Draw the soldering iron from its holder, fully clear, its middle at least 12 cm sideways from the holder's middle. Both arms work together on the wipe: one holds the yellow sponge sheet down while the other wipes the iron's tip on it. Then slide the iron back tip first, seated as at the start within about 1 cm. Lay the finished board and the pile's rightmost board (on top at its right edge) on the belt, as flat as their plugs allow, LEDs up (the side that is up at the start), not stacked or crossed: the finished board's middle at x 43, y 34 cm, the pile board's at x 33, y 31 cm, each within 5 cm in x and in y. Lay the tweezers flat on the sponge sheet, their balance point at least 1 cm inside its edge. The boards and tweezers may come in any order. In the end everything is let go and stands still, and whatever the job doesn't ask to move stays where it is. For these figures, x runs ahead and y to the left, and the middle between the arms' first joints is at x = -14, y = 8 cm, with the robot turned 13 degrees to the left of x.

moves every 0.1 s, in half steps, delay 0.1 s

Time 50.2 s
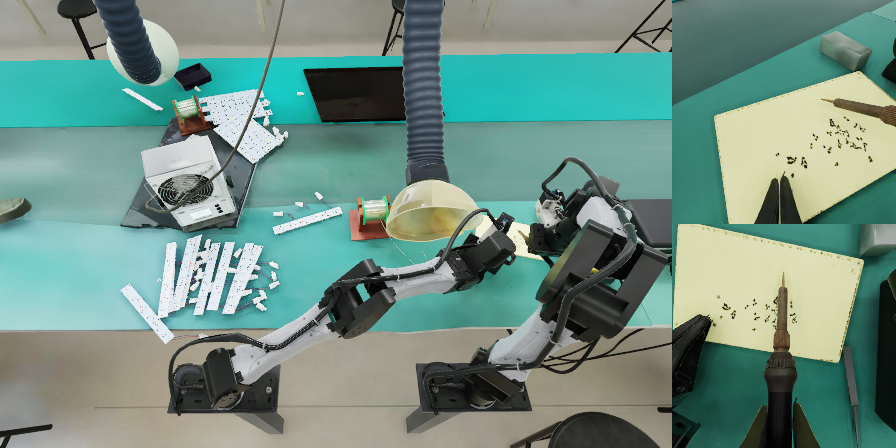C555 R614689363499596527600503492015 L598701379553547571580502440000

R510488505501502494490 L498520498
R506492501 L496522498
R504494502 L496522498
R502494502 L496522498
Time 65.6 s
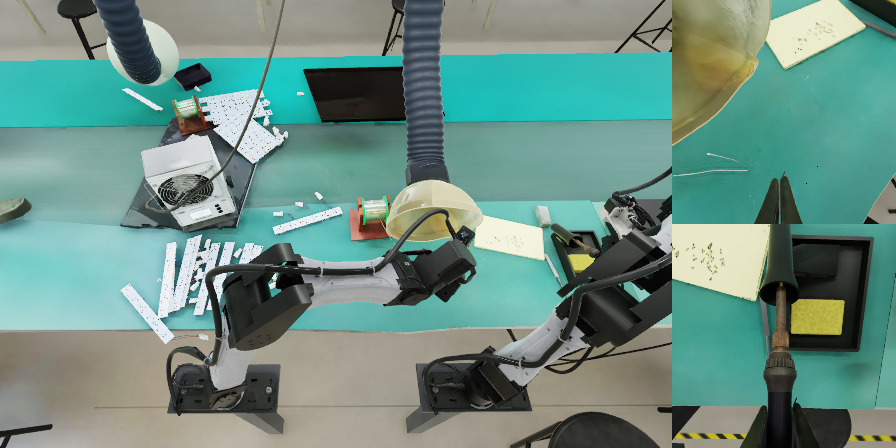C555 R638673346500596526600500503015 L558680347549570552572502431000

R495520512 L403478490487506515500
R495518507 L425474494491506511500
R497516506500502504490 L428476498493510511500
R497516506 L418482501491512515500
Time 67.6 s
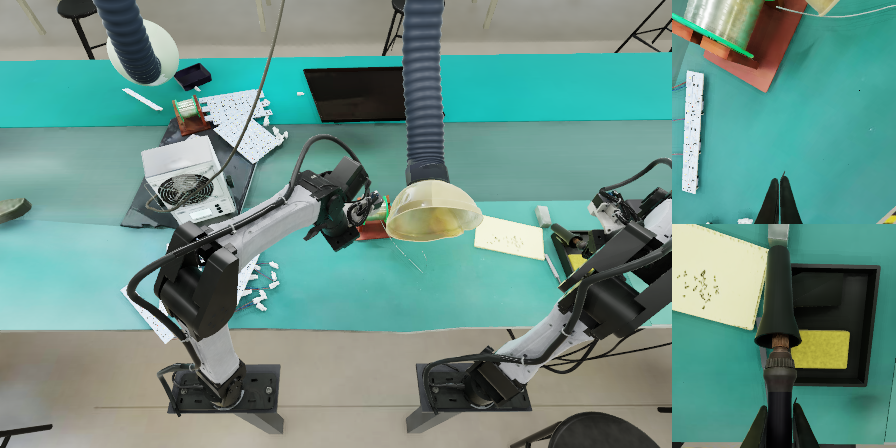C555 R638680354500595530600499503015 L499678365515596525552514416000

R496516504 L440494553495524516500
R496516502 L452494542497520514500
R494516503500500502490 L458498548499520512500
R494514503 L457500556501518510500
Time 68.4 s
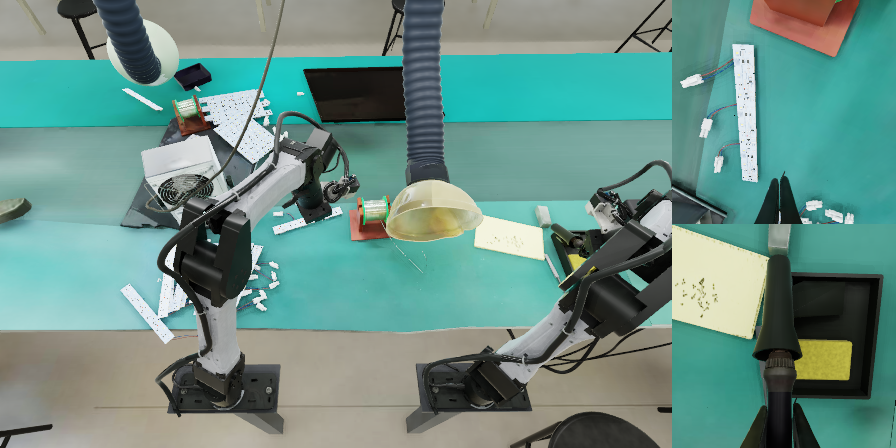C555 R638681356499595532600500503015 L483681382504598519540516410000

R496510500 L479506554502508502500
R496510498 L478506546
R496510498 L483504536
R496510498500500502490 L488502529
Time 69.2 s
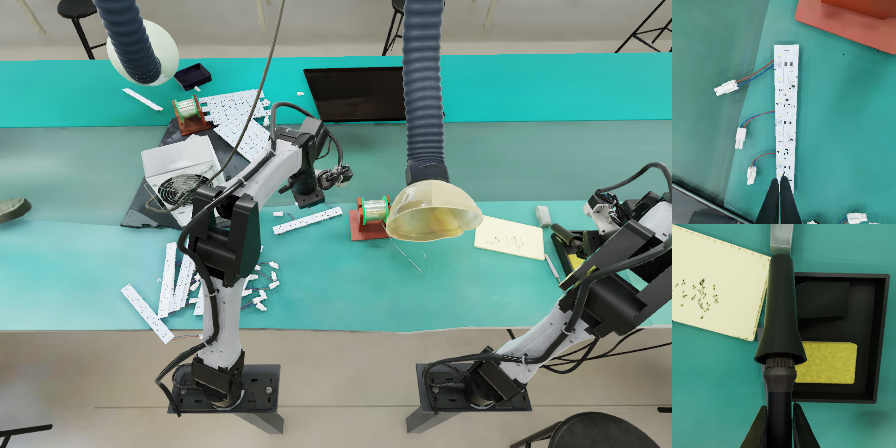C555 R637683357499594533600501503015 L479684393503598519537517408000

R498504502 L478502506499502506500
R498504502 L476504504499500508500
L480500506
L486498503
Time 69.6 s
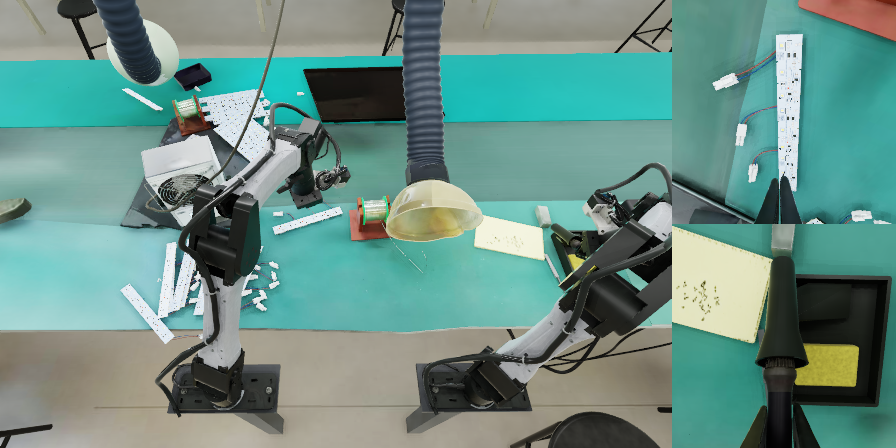C555 R637683357498594534600501503015 L477685394501598519536517408000

L488496503
L490496503
L492496503
L492496503
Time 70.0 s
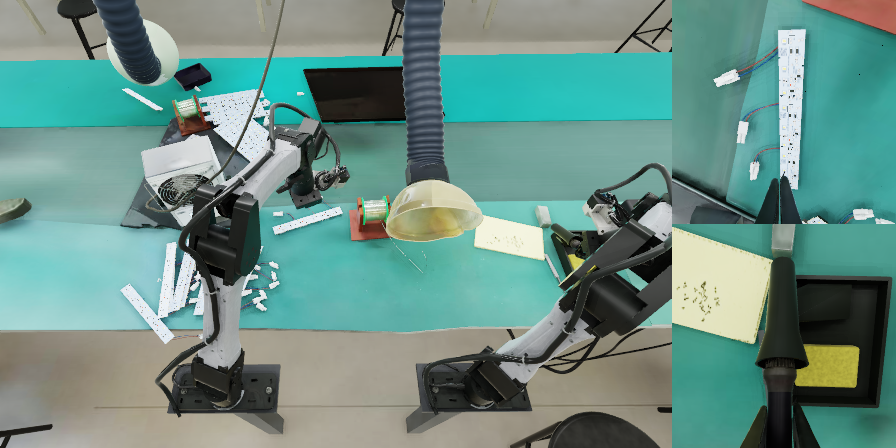C555 R637683357498594534600501503015 L477685394500598519536518408000

L494496503
L496498502
hold
hold
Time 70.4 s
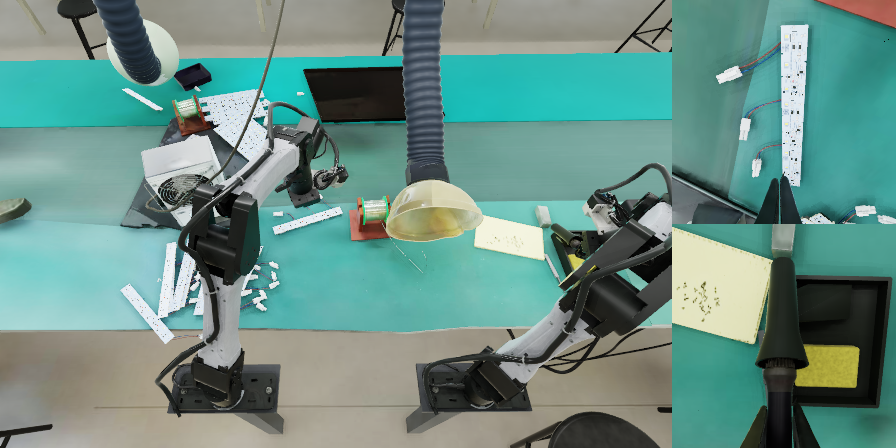C555 R637683357498594534600501503015 L476684394499598519536518408000

hold
hold
R500502500500500500522 L500500500500500500538
R500502500500500500522 L500500500500500500538
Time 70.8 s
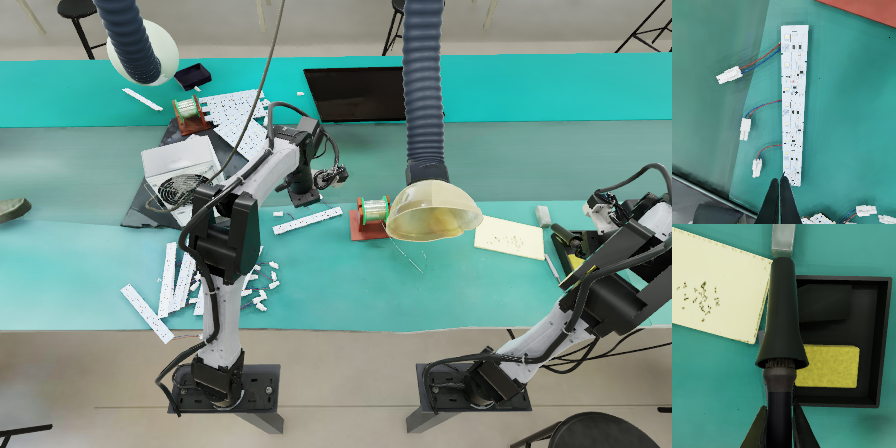C555 R637683357498594534600501503017 L476684394499598519535518408008

R500500500500500500516 L500500500500500500521
hold
hold
hold
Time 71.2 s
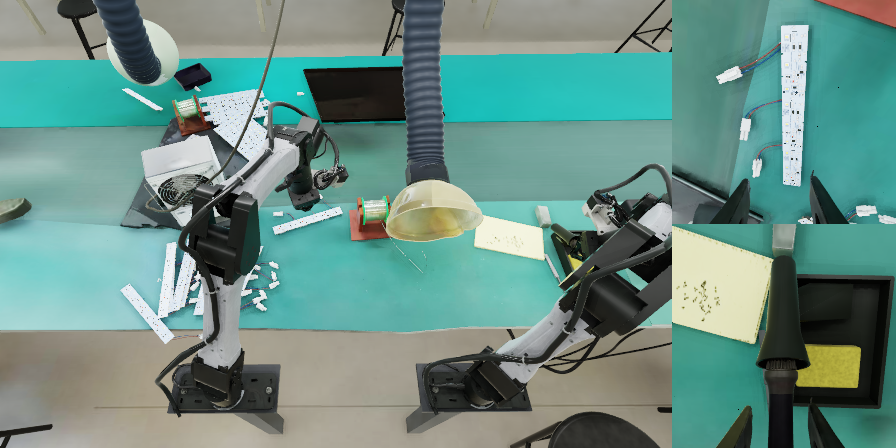C555 R637684357498594534600501503035 L476684394499598519535518408038

L502514500
L502528500
R510470495503500494500 L506552501
R517442492507500489500 L505574493
R521428492507500487500 L503580484492502503500
R524404494509500485500 L502580480490502503500
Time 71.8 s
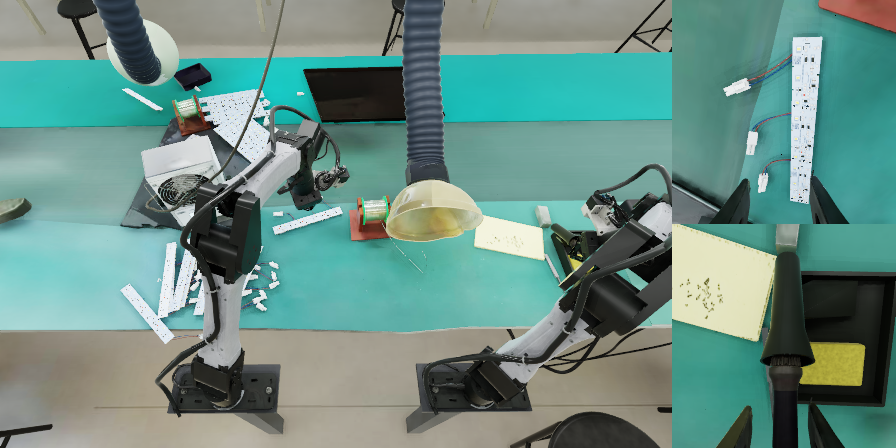C555 R636683356497594533600503503035 L477689397500598522536520409038

R519390492511500485500 L503576484492502503500
R487404493516502480500 L503576484494502503500
R459422496522506478500 L502578482492500503500
R440448485526508472500 L500558478492500503500
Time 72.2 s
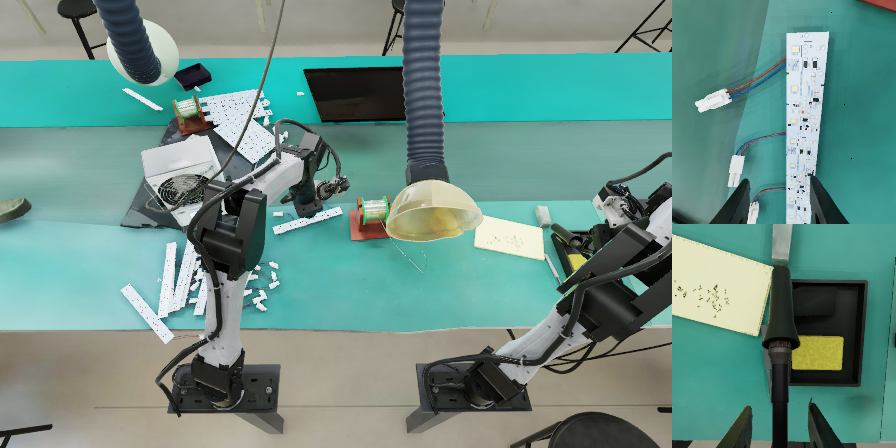C555 R637673355501593536600498502035 L477699398500598522536520409038

R434472478523512470500 L500538480492500503500
R439496469524512472500 L500524480
R449510464526512472500 L501520484
R470532456526508474500 L500520482
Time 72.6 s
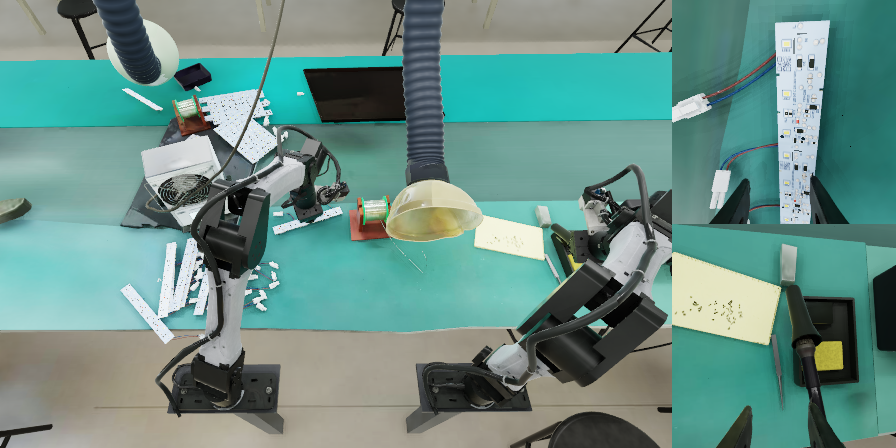C555 R627670353518584551598481497035 L477702397500598520536519408038

R486546451526506474500 L502520482
R496560458522504480500 L501518484
R499560464517502484500 L499518484
R498544476511500489500 L499518484
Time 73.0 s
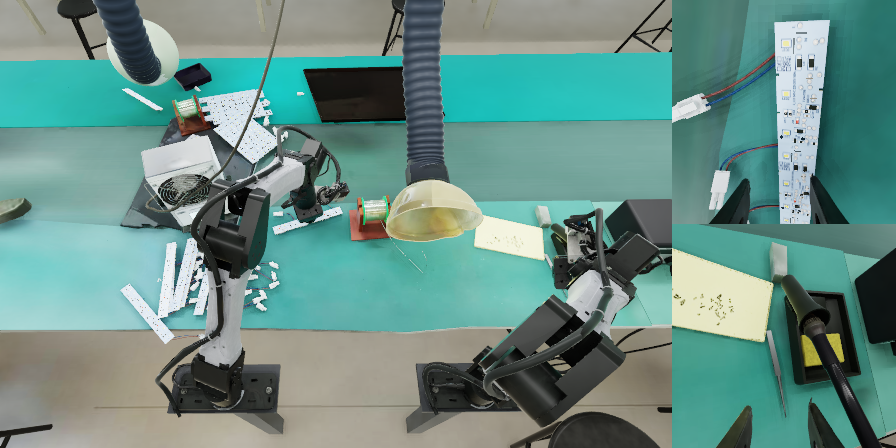C555 R625680348532572562594468489035 L477702397500598520536519408038

R499532486506500495500 L499518484
R505522493 L499518484
R508522495500500498500 L499518484
R505528493 L499518484
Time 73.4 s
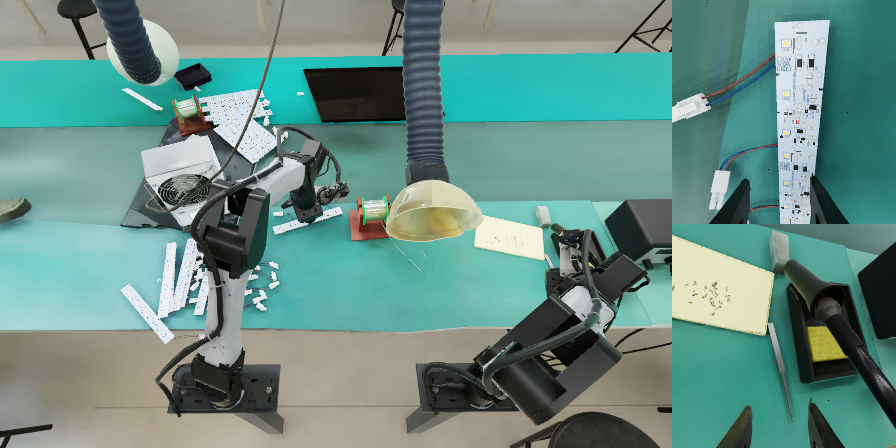C555 R625686346533568565593466487035 L477702397500598521536519409038

R505524493498500502500 L499518484
R507518493 L499518484
R507516493 L499518484
R506514495 L499518484
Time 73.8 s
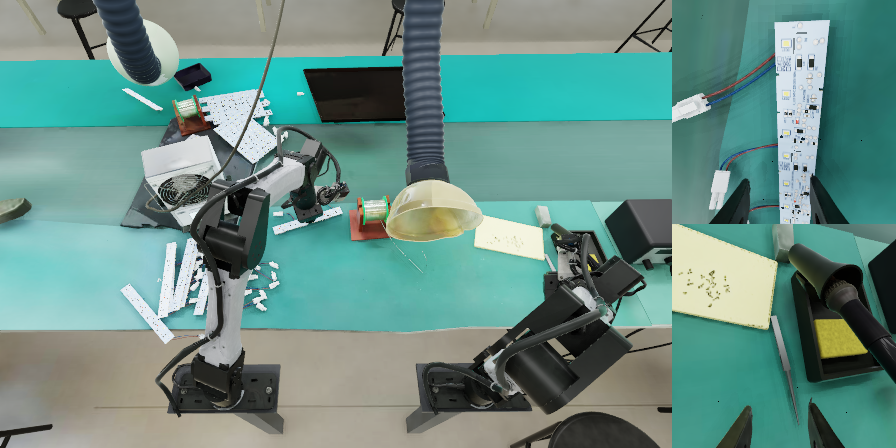C555 R625690346532570564594468487035 L477702397500598521536519409038

R506516495498500500500 L499518484
R505512493 L499518484
R505506493 L499518484
R506498495 L499518484
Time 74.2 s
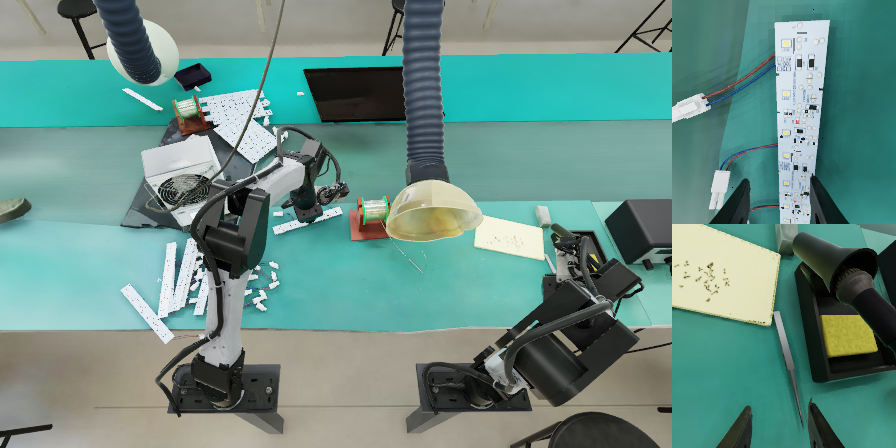C555 R625693346531570564595470488035 L477702397500598521536519409038

R506498495 L499518484
R506498495 L499518484
R506498495 L499518484
R504498496 L499518484
R502498496 L499518484
L499518484
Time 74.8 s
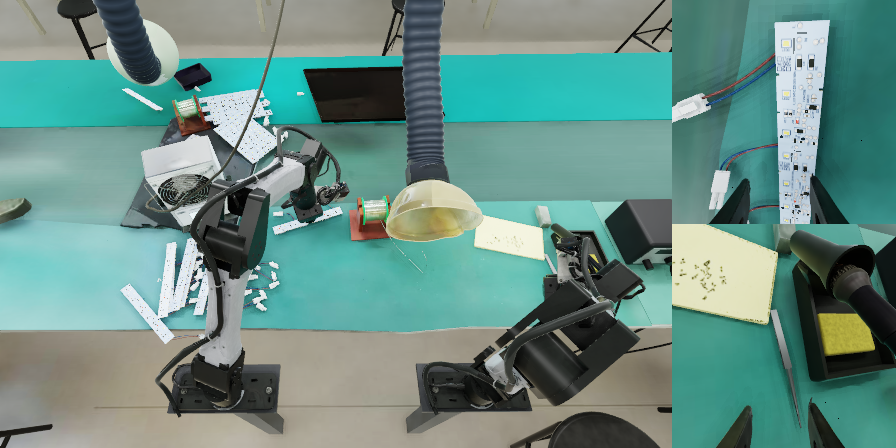C555 R626693345531570564594469488035 L477702397500598521536519409038

L499518484
L499518484
L499518484
L499518484
L499518484
L499518484
L499518484
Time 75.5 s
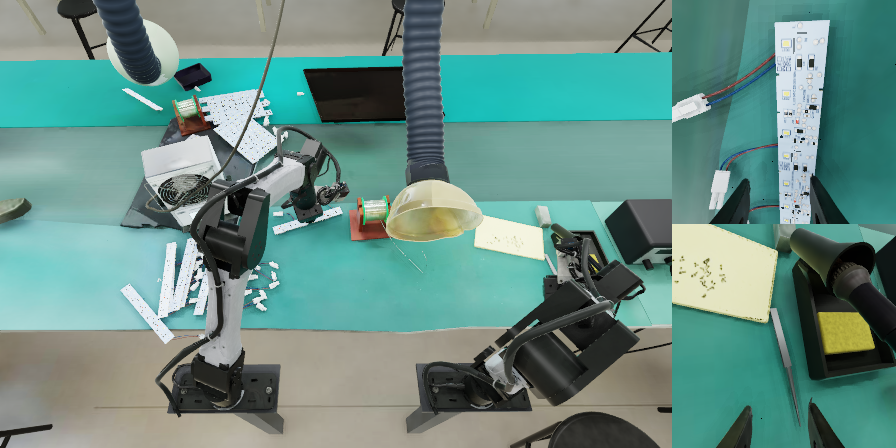C555 R626693345532570564594469488035 L477702397500598521536519409038

L499518484
L499518484
L499518484
R504504504500500500495 L505490493502500496509
R507508505502500500495 L510462503507502491509
R507510505502500500492 L514454501507502489505
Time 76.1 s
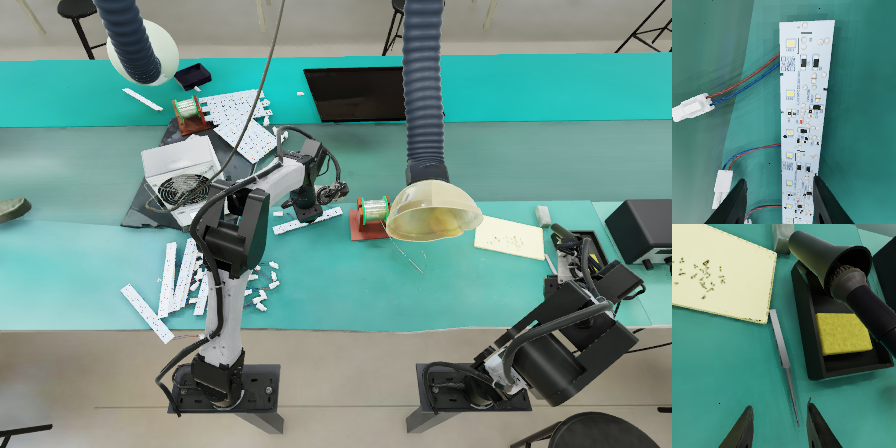C555 R627692346533569564594467488032 L477702398499598522536521409044

R511524507500500504494 L516452499507502487500
R513536509502498504500 L516446497509502487500
R517540511 L513450493507502489500
R513542511503498506500 L513454493507502489500
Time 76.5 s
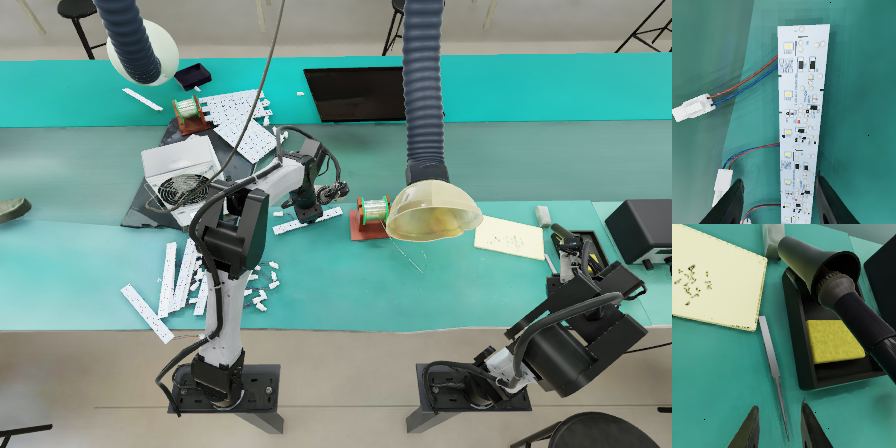C555 R630694347534567566593466487026 L477701397501598522536520409046

R509536509503496506500 L509474493503502494500
R505530506 L505488493502502498500
R500524504 L504494498502500500500
R500520504 L502498498500500500500
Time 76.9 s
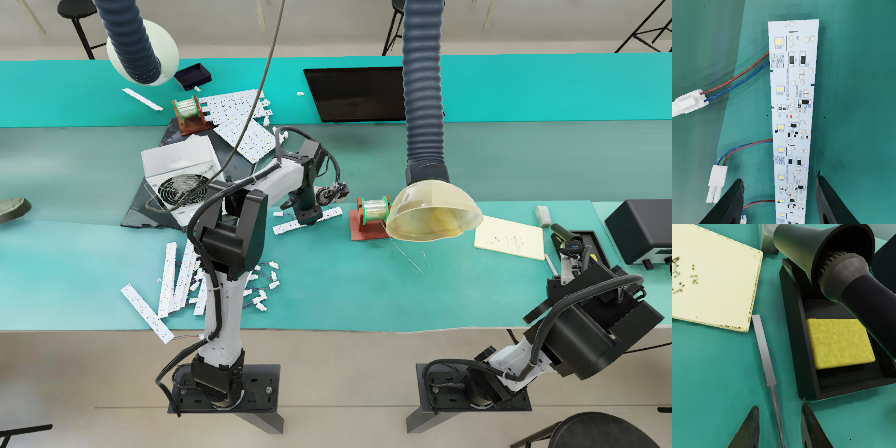C555 R632698348533566568594467487026 L477702396501598521536519409046

R500518502 L502502500
R502518502 L502508498500500502500
R502520502500498502500 L502514496498500502500
R502520504 L502516496
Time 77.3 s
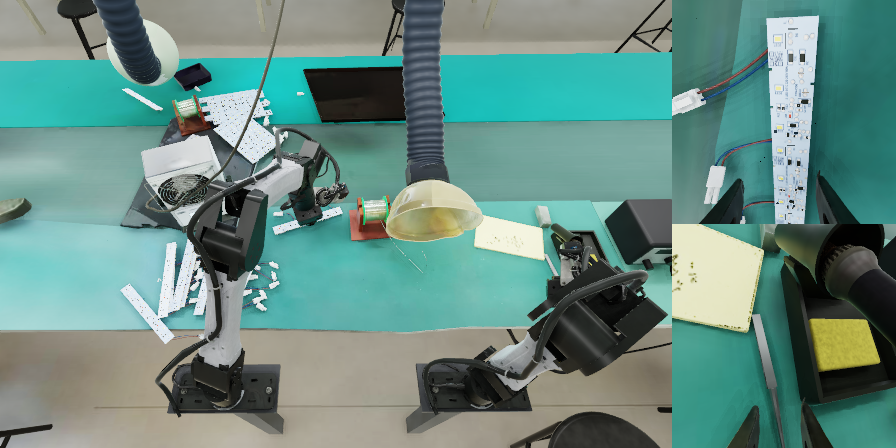C555 R632699349532565568594467487026 L477702396501598521536519409046

R500520502 L504516496496500502500
R500522502 L504514496
R500518500 L504508498
R498516500 L504506498
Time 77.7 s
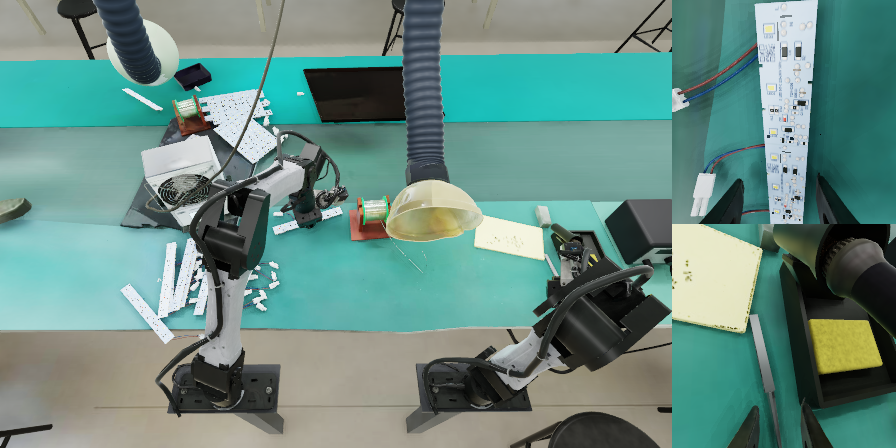C555 R633700349532565569594467487026 L476704396499598519535518408046

R498512500 L504504498
R498512500 L504506498
R498512500 L506504497
R498512500 L504506498
R498510500 L504504498
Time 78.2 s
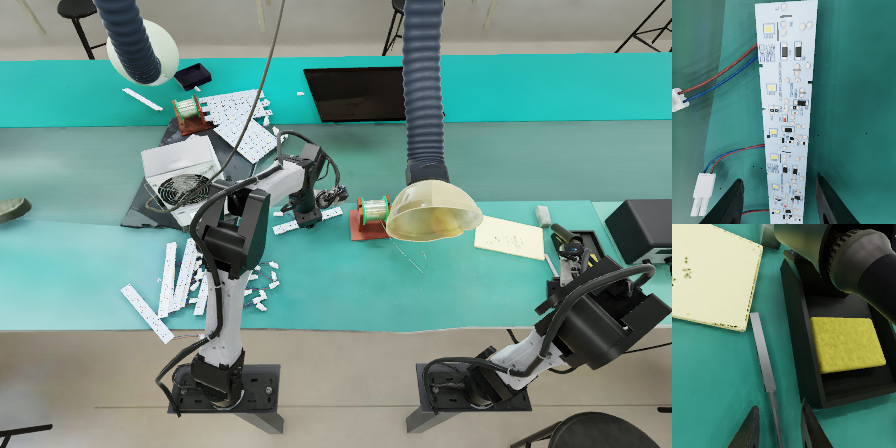C555 R633701349532565569594468487026 L476704396499598519535518408046

R500506500 L504504498
L504504498
L504504498
L506504497
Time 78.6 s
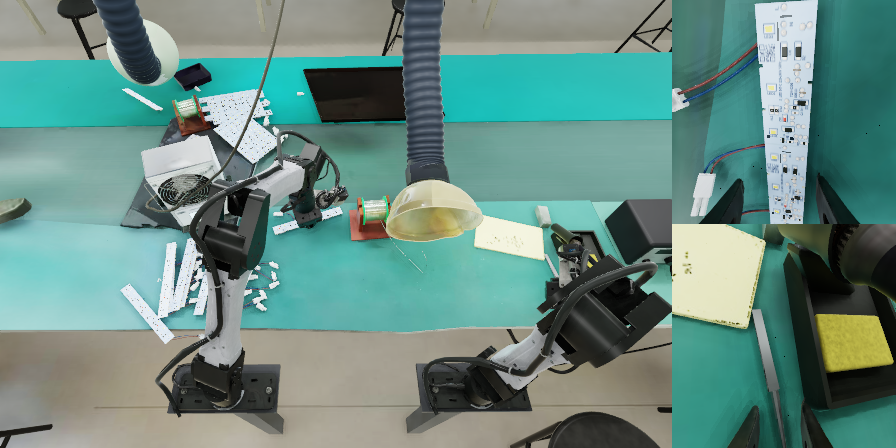C555 R633702349531566569594468488026 L476704396499598519535518408046

L504504498
L504504498
R500502500 L504506498498500500495
R500506500 L504504498498500500495
R500508500 L504504498498500500490
R500510498 L504504498498500500490
R498512496 L501478510504500496490
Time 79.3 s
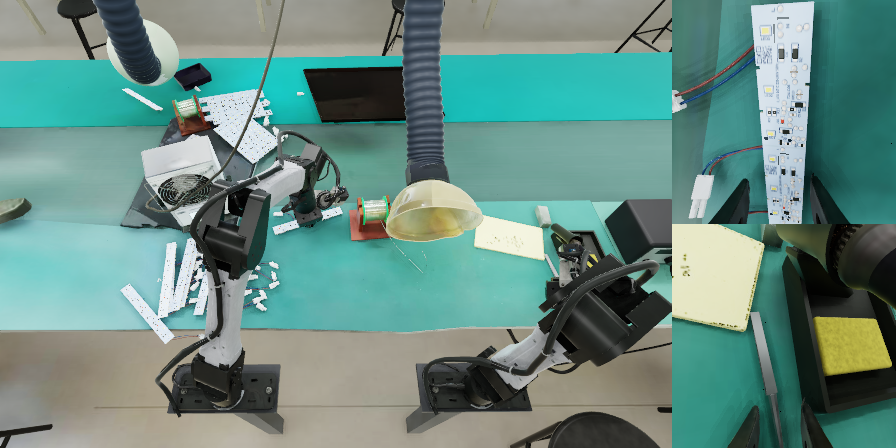C555 R633702350531565569594468488026 L477705395499598519535518408036

R498514496 L498452522507500489490
R495514494 L498440520507500489490
R495514492 L502428522509500491490
R495514492 L502406524511502491490
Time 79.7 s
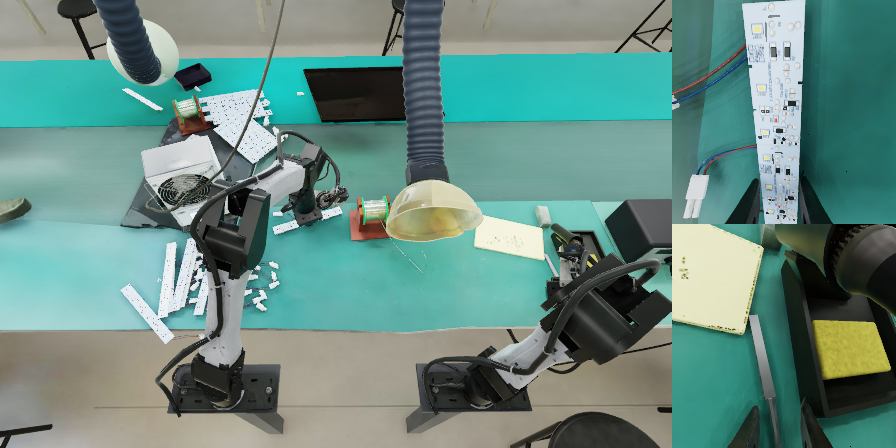C555 R633702350531564570594467488026 L476704394500599517535516408024

R495514492 L504386524513504491495
R495514492 L502394546517516492495
R495514492 L500410566522528494495
R495514492 L498428589528538496505
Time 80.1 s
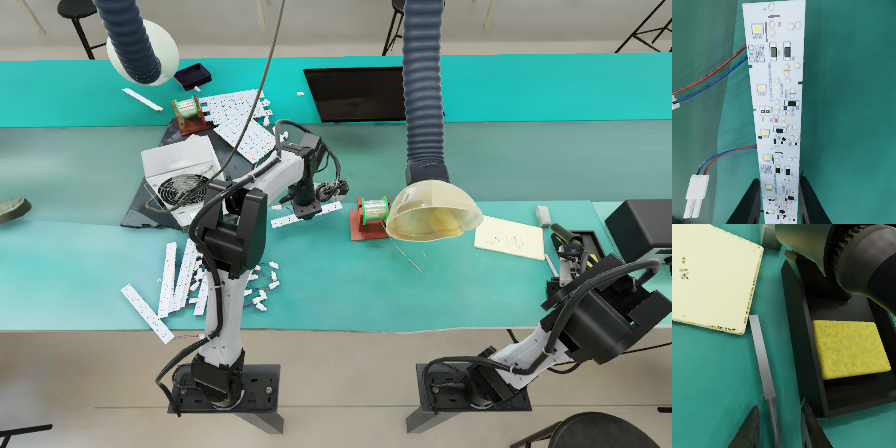C555 R633702350531564570594467488025 L476696396500599517532516407024

R495514492 L496454595528544498500
R495514492 L498474570520538500500
R495514492 L498476574522540498500
R495514492 L502468586526544498500
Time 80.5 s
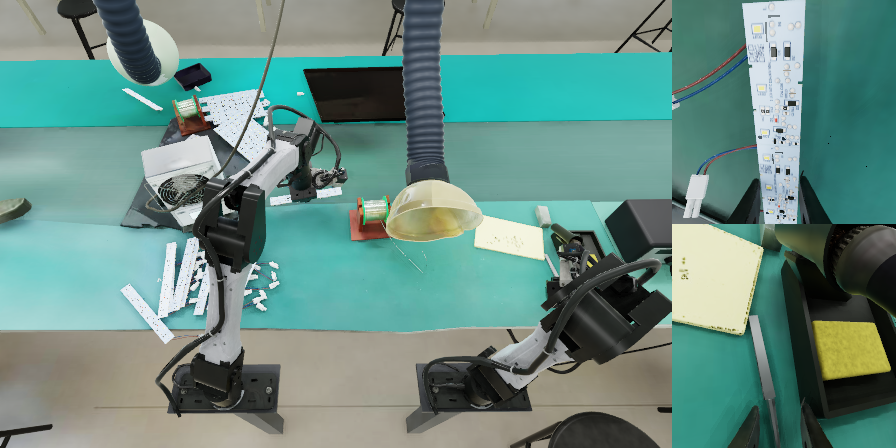C555 R633702350531564570594467488025 L476693407503597525516525404024

R493514493 L501468604532546495500
R493512493 L499474604532548495500
R493512493 L500474574524538496500
R493512493 L502476574524536496500
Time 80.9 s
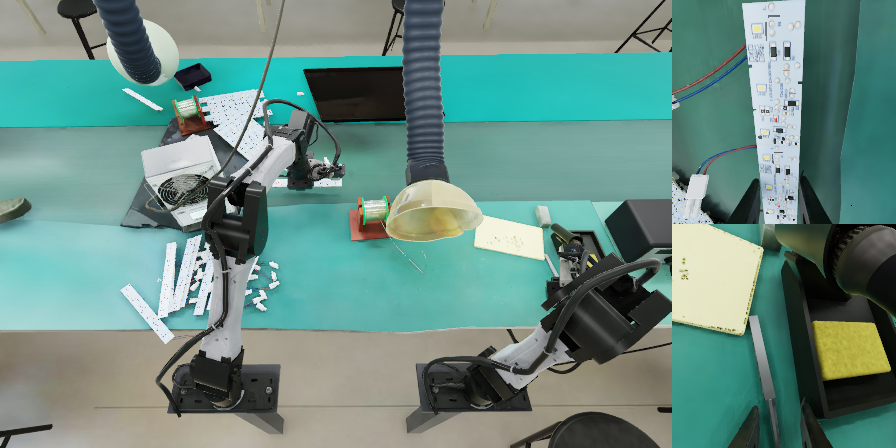C555 R633702350531564571594467488025 L476695421509593535497535406024

R493512495 L506474586528538494500
R493512495 L503472576528532494500
R493512495 L496488565522524494500
R495512492 L495492557518518494500
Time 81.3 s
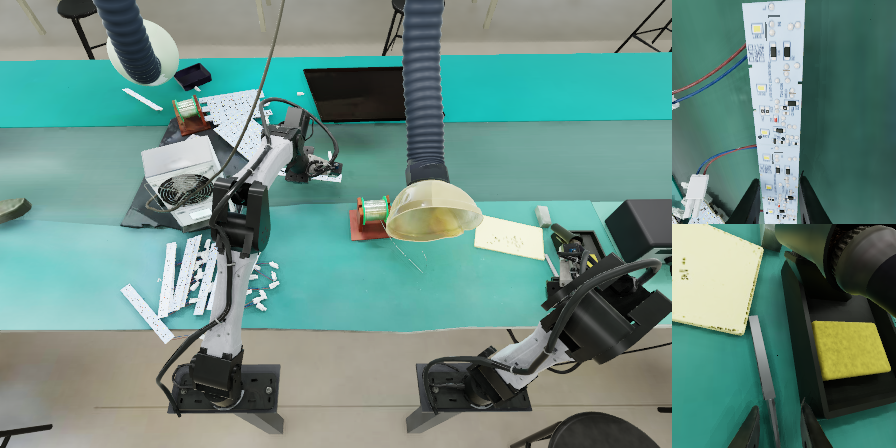C555 R633702350531564571594467488025 L476698431515590540484543411024

R495512492 L501486552515514493500
R495512492 L498490542514510495500
R495512494 L497486536512506495500
R495512494 L497482534511504493500
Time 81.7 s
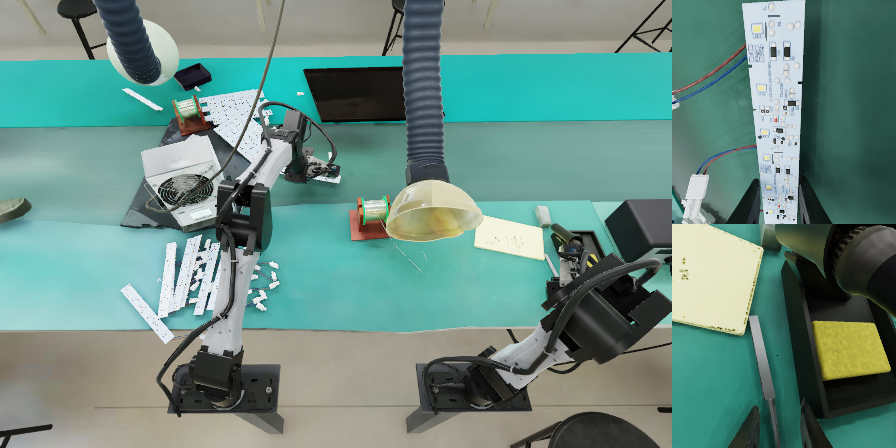C555 R633702350531564571594467488025 L476703436517589542480545413024

R495512494 L498478526510502495500
R493512495 L501478516508502495500
R493512495 L503482512506502497500
R495512494 L505486508
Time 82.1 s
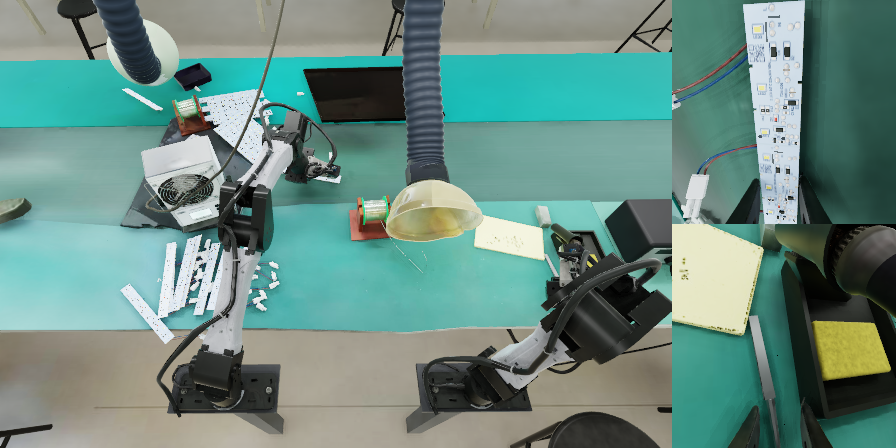C555 R633702350531564571594467488025 L476705437518589542479545413024

R495512492 L506492503504502500500
R495512494 L506496501
R495512494 L502496498
R495510494 L502494500
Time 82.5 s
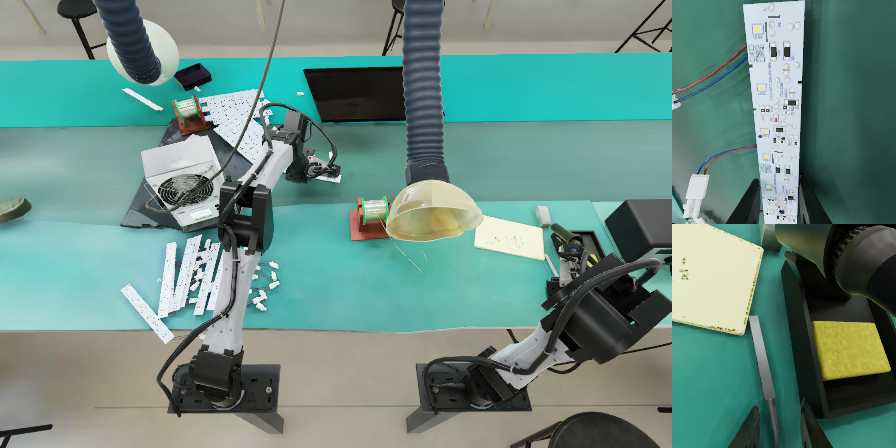C555 R633702350531564571594467488025 L476705438518588543479546414024

R495510494 L502494498
R495510494 L502494500
R495510494 L502494500
R495510494 L502494500
R495510494 L502494500
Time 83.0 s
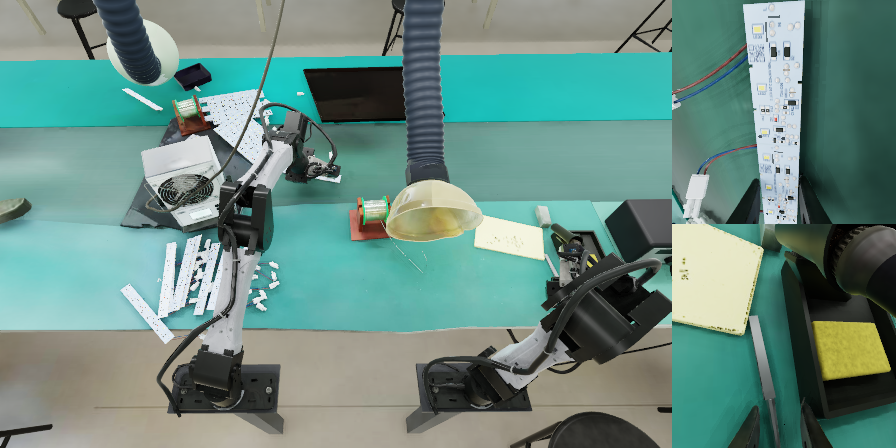C555 R633702350531564571594467488025 L476705438518588543479546414024

R495510494 L502494500
R495510494 L502494500
R495510494 L502494500
R495510494 L502494500
R495510494 L502496500
R495510494 L502496500
R497510494498502502495 L502494500500500500515
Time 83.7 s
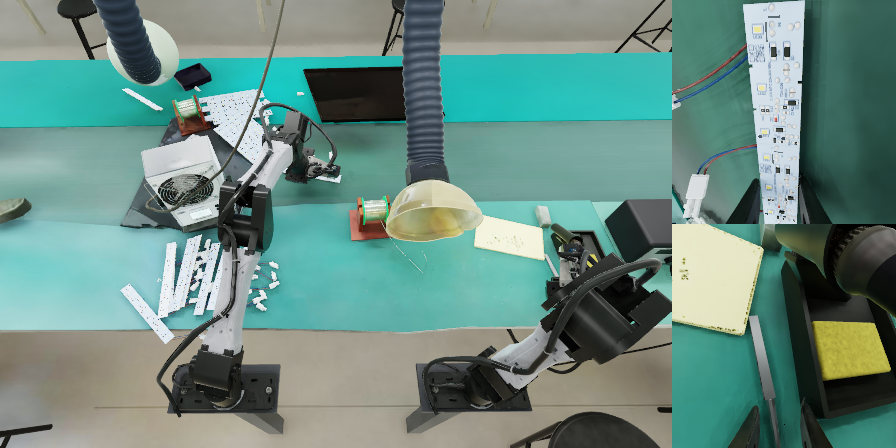C555 R633702350531564571594467488025 L476705438518588543479547414024

R497510492498502502495 L502496500500500500515
R497510492498502502490 L502496496498500500509
R497510494496502502490 L499502494
R501508494496504500492 L500500496
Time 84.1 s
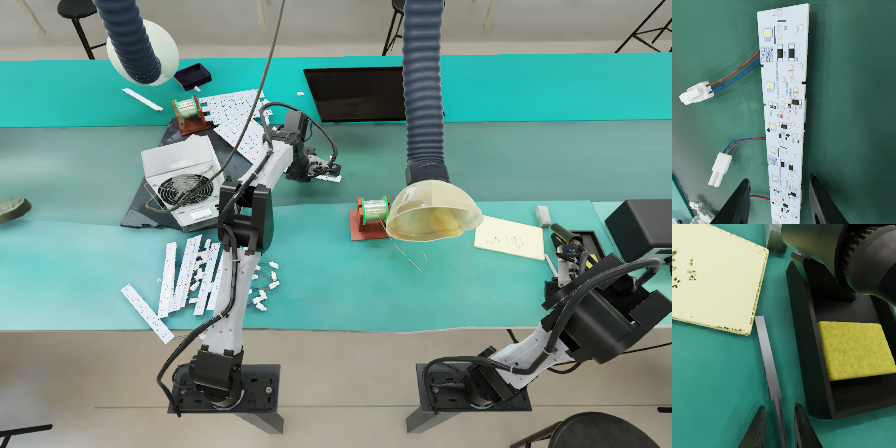C555 R632702351530563572594468489015 L476704439518588545479548415037

R505506493496506498494
R507506493496506498495
R509506493496506498495
R509506493496506498495 L500498504
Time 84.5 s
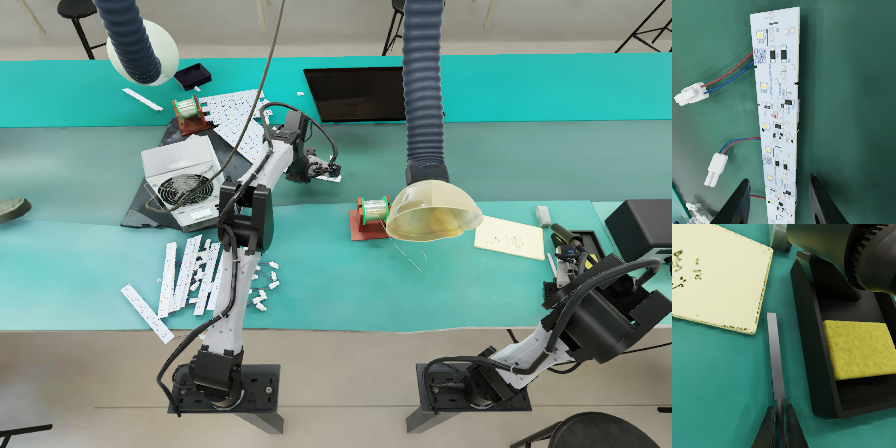C555 R632703350529563572594469489005 L476704438517588543479546414037

R507506493496506498500 L500500504
R507506493496506498505 L500500504
R507506493496506498500 L500500504
R507506493494506501500 L500500504
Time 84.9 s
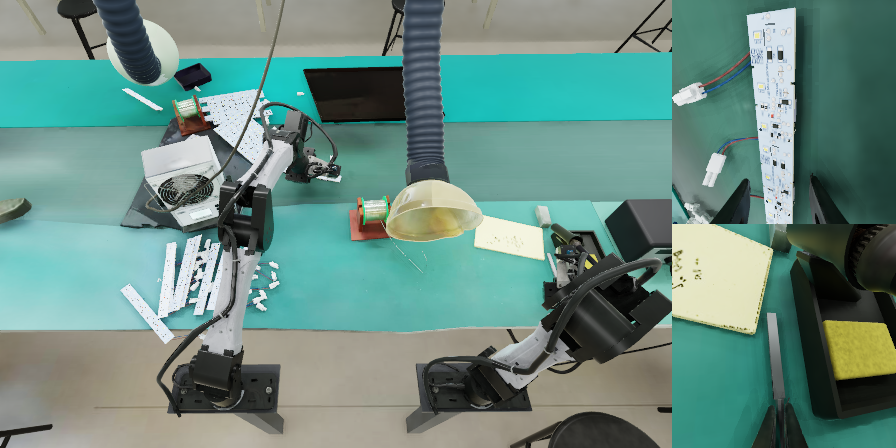C555 R632703350529563572594469489005 L476704437517589543479546414037

R518486504497508494500 L504476504504500498500
R529464515501510490500 L508452503508498497500
R531458511501510490500 L508434505512498497500
R529454510501510490500 L511416507516496497500
R523444510503508488500 L506402495516488495500
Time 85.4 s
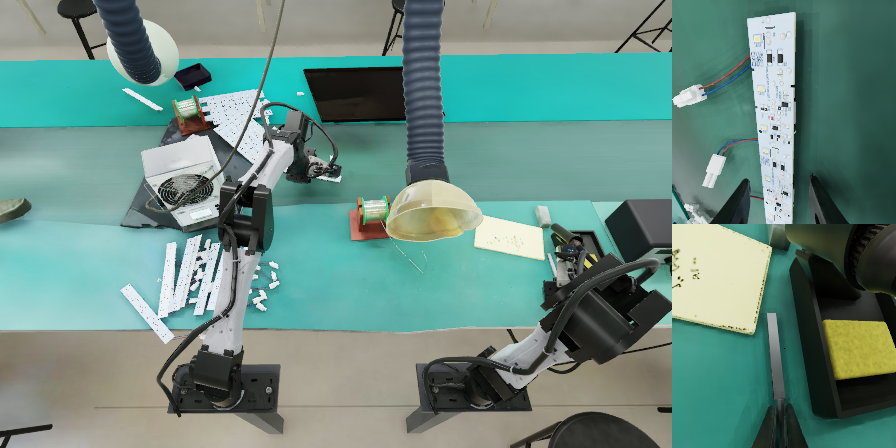C555 R632703350530565570594469489005 L477704437517589543479546414037

R517436511505508488500 L498388482516478495500
R510426517509506487500 L490396459513466493500
R504414524513502487500 L485414441509458493500
R493408537515498487500 L479434424501452494500
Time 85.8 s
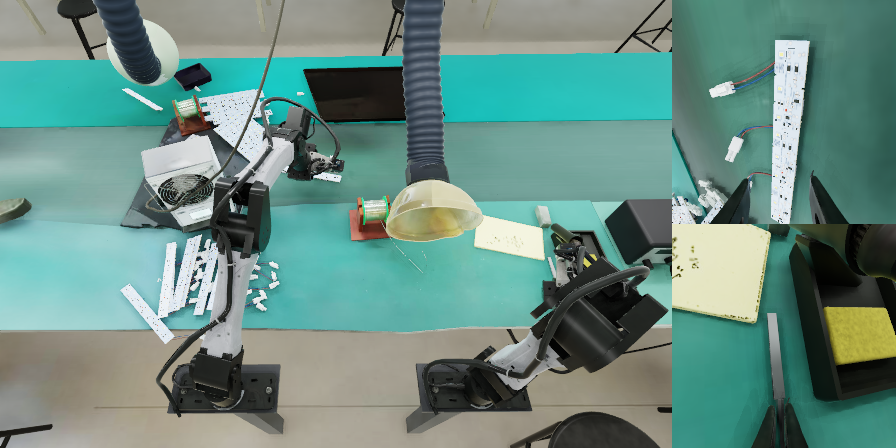C555 R630702348531569565594470487005 L478695433515587547488549414037

R486406545517494486500 L475444418499448494500
R492414545517494486500 L476450438501456494500
R489426553517486488500 L476448438503454494500
R481438562515476493500 L474450432504452496500
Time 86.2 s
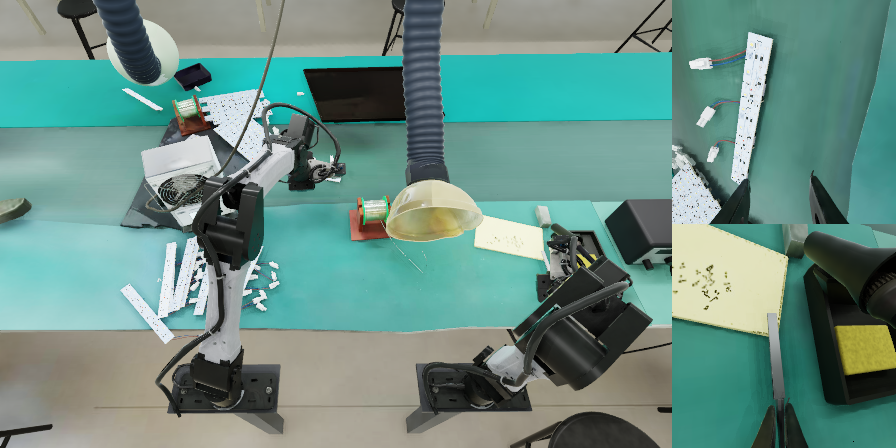C555 R625698350529570565595470490005 L476692420507589545507545411037

R483438564515474493500 L476452436504458496500
R491430575519472490500 L476450434504456496500
R489428581521468490500 L471454424502454496500
R491430577519470490500 L472460428502458496500
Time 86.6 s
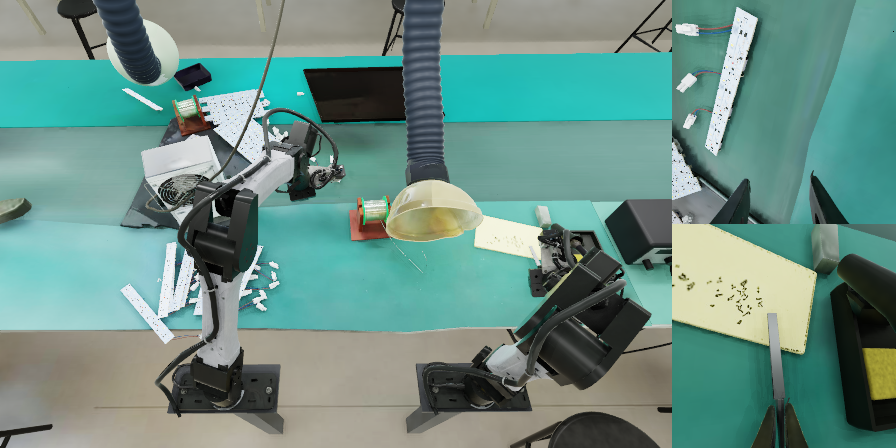C555 R620697355521571567596472499005 L474689410501590543525542413037

R489432579519468492500 L469460426502456496500
R487430583519466492500 L463462421502452496500
R491432577521470492500 L466466433502458496500
R487430579521468492500 L464466433504458496500
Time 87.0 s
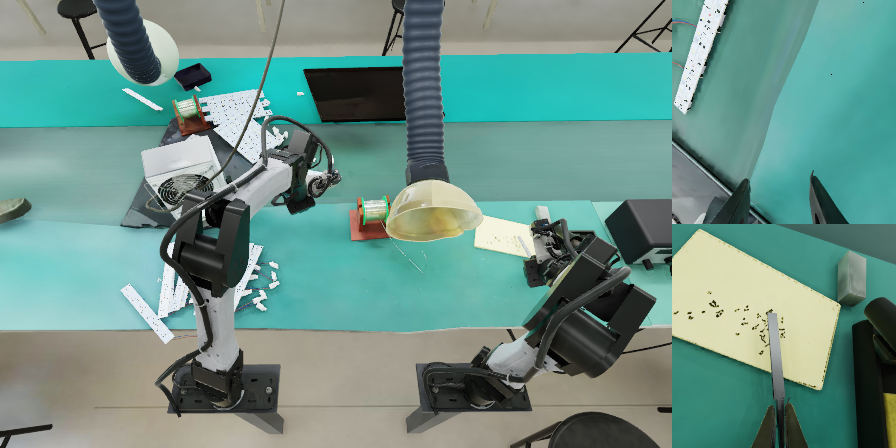C555 R616697362511572569596474511005 L470687398494592539542538417037

R483430582522466494500 L459468425502454496500
R487430577522470494500 L462472431502460498500
R487434575522470494500 L460470435504458498500
R485438576522470494500 L456474428502456498500
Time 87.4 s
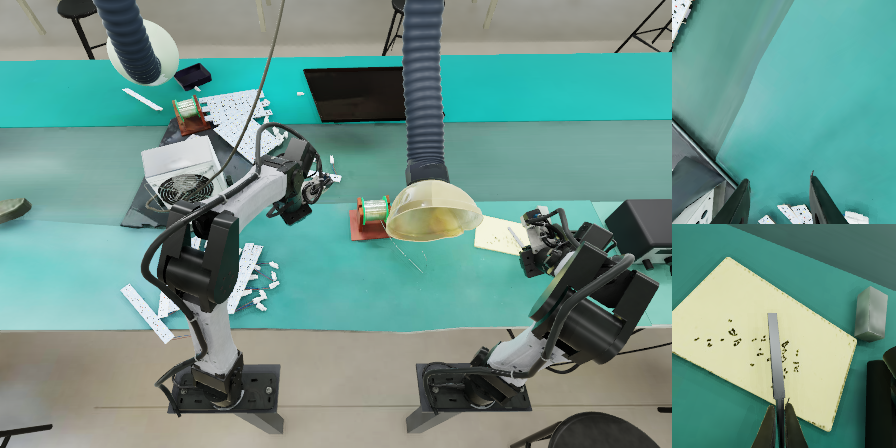C555 R613696368502572570594475523005 L466685387489593534558534426037

R488438571522472494500 L456478434502460498500
R490442571524474494500 L454478436504458498500
R494446571523476492500 L448480430504456498500
R496448567523478492500 L448484434502460498500
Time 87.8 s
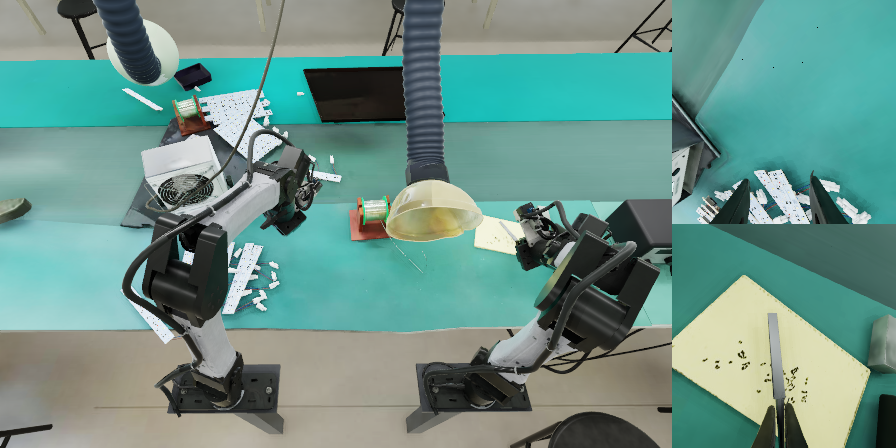C555 R610697373494571570592477532005 L461684377484595529571531437037

R495460553522482494500 L446484434502458498500
R493474539520486496500 L438486431502454498500
R491476531516490499500 L440490435502458500500
R498480524516492499500 L442490439502458498500
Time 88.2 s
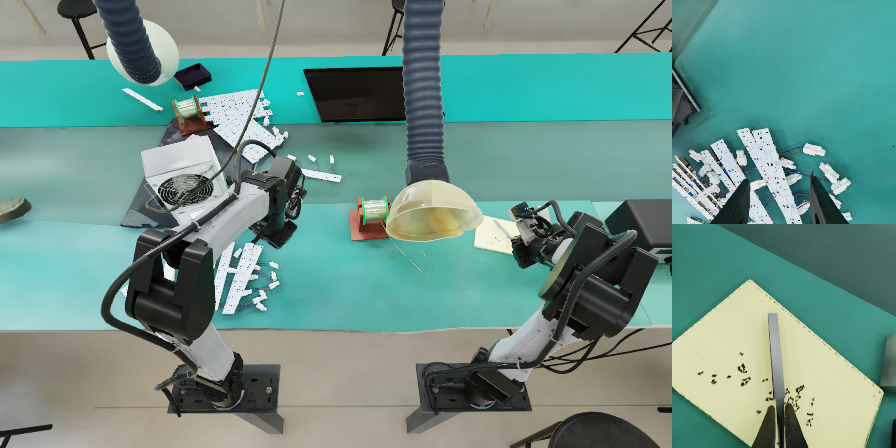C555 R609699376491571570590476536005 L455683366481596522582527450037

R504480522516494499500 L445494441500460496500
R510480519516496499500 L447496440497462494500
R506472520516496499500 L464496459500474496500
R506476518514496497500 L471496464502478496500
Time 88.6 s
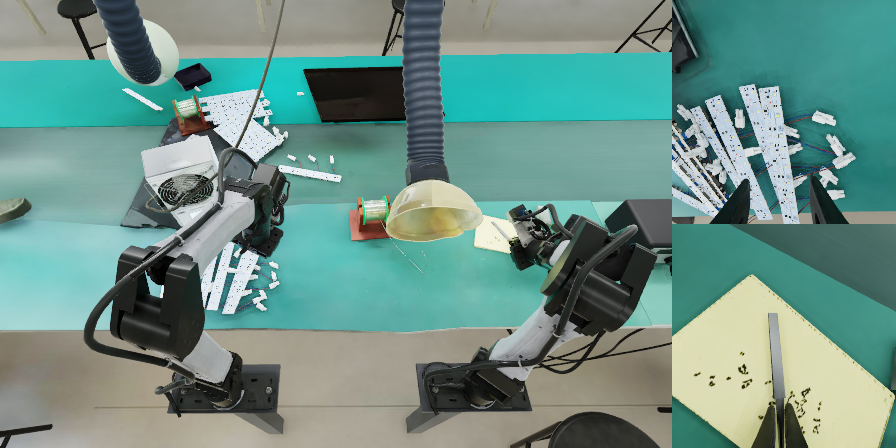C555 R609702377490570571590476537005 L448683358479597516590525465037

R506478520512496497500 L471498464500482498500
R506480518512496497500 L468498461500482500500
R506482518510496497500 L473496464500484500500
R506484518510498497500 L475498468500486500500
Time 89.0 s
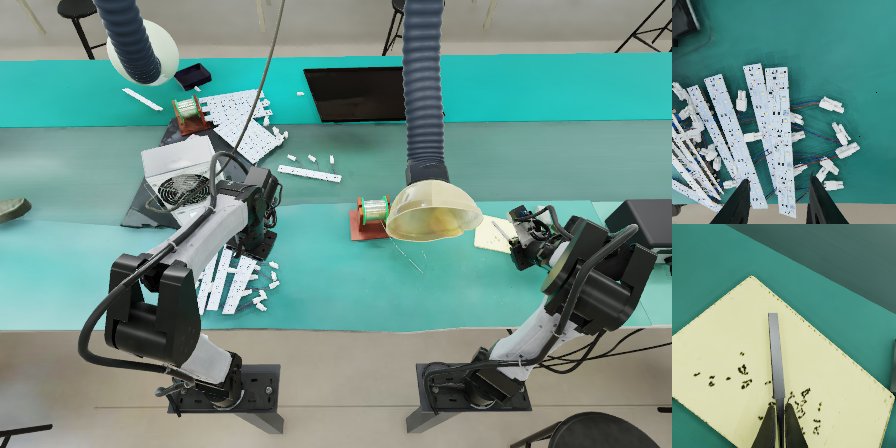C555 R609702377490569572590475537005 L445683355479597513593524471037

R505486516510498497500 L475498470502486500500
R505488516508498497500 L475498470502488502500
R505490514506498499500 L475498468500488502500
R505488514506498497500 L480498474500490502500
